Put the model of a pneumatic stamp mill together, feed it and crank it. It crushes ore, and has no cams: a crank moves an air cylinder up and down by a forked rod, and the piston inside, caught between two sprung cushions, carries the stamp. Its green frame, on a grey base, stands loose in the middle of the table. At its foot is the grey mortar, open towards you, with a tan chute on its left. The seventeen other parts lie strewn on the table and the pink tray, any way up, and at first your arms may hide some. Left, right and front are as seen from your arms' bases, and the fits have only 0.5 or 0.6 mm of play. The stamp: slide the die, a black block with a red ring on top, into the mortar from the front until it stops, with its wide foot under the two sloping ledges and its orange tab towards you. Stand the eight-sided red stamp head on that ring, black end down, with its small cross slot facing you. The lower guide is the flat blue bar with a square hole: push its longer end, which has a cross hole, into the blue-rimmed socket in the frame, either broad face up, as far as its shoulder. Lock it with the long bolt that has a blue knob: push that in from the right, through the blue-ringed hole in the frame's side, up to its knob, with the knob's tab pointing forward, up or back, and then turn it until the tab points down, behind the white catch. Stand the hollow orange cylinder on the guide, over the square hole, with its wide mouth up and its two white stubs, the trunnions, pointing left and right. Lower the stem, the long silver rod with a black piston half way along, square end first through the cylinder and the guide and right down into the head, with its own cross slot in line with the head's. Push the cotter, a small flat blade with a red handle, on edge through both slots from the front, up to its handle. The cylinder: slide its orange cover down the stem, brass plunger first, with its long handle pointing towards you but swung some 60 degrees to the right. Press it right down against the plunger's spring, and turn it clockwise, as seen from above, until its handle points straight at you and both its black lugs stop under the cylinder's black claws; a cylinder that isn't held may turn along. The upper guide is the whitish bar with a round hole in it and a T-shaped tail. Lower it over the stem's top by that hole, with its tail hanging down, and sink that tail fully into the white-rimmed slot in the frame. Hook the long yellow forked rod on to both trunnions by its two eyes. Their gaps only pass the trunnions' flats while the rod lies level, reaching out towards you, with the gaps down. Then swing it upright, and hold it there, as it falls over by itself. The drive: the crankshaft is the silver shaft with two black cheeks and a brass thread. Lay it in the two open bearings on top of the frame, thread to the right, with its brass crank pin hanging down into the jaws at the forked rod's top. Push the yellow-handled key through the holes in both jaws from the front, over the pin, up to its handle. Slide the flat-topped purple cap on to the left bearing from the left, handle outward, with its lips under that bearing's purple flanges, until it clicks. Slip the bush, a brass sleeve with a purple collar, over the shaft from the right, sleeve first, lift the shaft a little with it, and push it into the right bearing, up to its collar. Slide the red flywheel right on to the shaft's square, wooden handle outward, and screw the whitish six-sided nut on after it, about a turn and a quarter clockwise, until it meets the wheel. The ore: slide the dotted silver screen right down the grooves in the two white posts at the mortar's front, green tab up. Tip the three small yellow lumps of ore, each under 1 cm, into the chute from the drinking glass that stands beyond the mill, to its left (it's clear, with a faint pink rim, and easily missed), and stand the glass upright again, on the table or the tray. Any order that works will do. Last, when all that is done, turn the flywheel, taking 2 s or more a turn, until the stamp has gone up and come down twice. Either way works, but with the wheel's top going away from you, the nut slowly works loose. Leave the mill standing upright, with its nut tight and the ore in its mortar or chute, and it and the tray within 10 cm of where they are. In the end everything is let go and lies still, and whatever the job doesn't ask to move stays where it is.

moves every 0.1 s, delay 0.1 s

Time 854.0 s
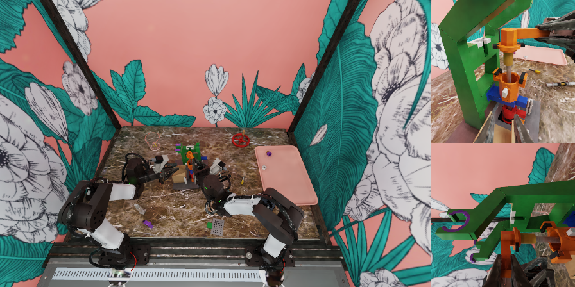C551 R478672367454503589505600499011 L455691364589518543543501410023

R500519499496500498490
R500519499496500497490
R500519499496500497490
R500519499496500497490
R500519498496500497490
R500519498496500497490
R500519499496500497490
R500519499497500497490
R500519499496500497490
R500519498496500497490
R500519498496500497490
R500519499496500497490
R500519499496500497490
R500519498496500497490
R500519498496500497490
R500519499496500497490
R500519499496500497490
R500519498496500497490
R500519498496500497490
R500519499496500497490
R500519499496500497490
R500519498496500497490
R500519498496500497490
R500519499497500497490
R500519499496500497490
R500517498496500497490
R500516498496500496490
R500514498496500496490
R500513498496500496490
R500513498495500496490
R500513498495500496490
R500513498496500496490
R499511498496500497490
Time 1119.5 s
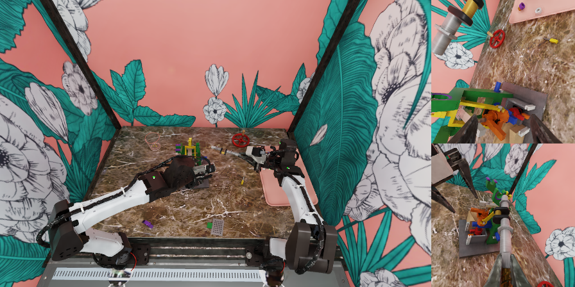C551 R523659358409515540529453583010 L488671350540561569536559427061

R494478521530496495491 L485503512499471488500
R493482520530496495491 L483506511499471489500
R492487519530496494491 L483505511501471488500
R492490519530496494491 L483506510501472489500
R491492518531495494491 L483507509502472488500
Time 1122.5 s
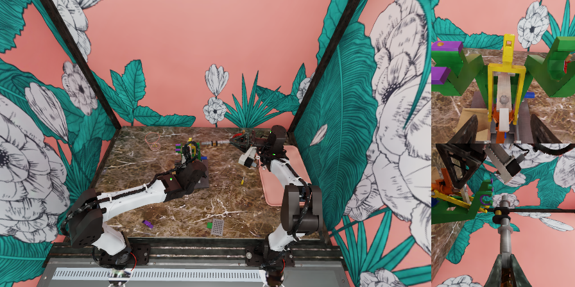C551 R515657373401496514503400493010 L475675365496546589600497506061

R499501508500505500491 L502510505498501504500
R499501509500505500491 L502510505498501504500
R499501508500505500491 L502509505498501504500
R499501508500505500491 L501509505498501504500
R499501508500505500491 L502508504499501503500
R499501508500505500491 L501506504
R499501508500505500491 L501505504
R499501507500505500491 L501506503
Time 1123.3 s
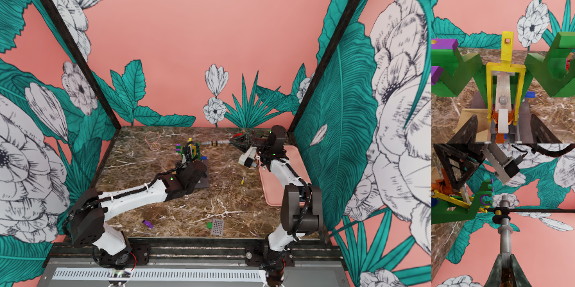C551 R515657373401496515503400493010 L475676366496546589600498506061

R499501506500504500491 L501507503
R499501505 L501507503
R499501503 L501507503
R499501503 L501507503
R499501502 L501507503
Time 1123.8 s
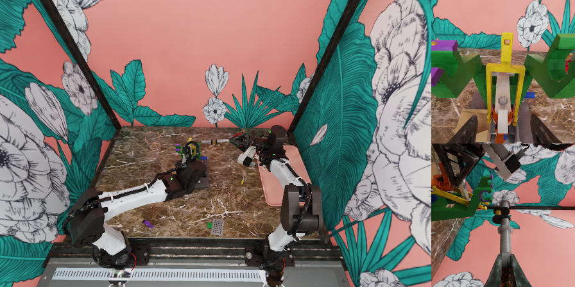C551 R515657374402496517502400493010 L475676366496546589600498506061

R500501502 L500506502
R500501502 L500504501
R500501502
R500501502
R500501502
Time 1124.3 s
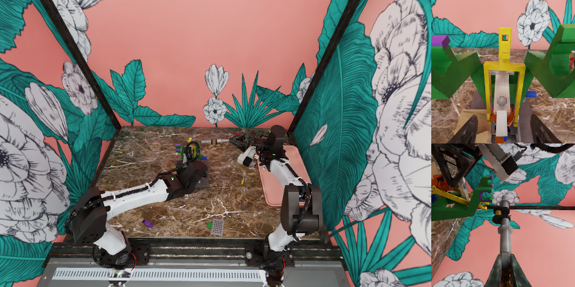C551 R515657375402496517502400493010 L475677367495547588600500505061

R500501502
hold
hold
hold
hold
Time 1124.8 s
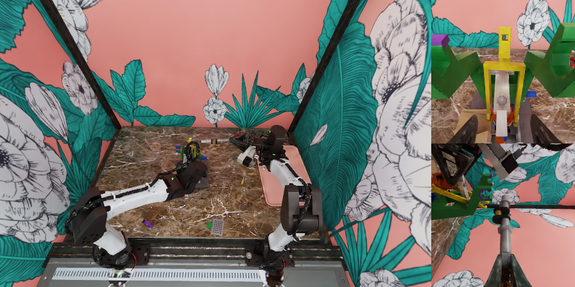C551 R515657375402496518502400493010 L475678367495547588600500505061

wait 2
L499500503500501500500
L499500505501503500500
L498504509502505500500
L499506512502507500500
L502503514503507499500
L505497514503507498500
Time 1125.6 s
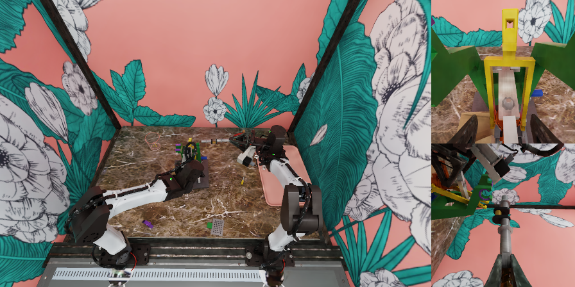C551 R515657375402496518502400493010 L473682369497547588600503502061

L507495512503505498500
L507497510502504498500
L505499509502503499500
L504499509
L503498508
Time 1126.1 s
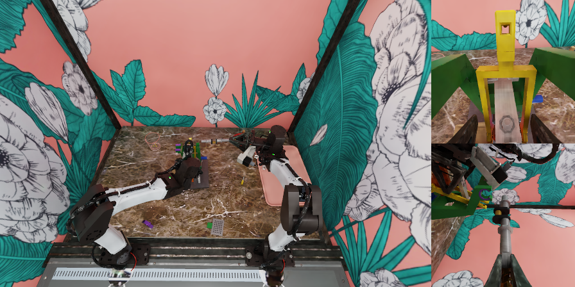C551 R515657375402496518502400493010 L474683373502546589600502497061

L503498507
L504498507
L503497505
L503496504
L503493503
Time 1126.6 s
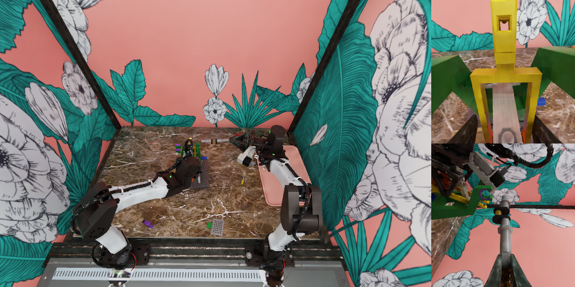C551 R515657375402496518502400493010 L474684375502546589600503496061

L503493502
L503494502
L503494502
L503494502
L503494502
L503494502
L503494502
L502495501
L502495501
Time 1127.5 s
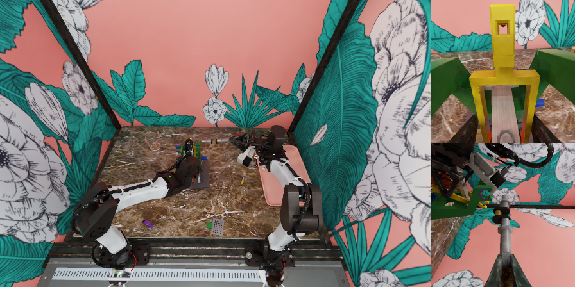C551 R515657375402496518502400493010 L474684375502545589600502496061

L502495501
L502495501
L502496501
L502495501
L502495501
L502496501
L502496501
L502496501
L502496501
L502496501
L502496501
L502496501
L501496501
L501496501
L501496501
L501496501
L501496501
L501496501
L501497501
L501497501
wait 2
L500499500500500500495
L500499500500499500495
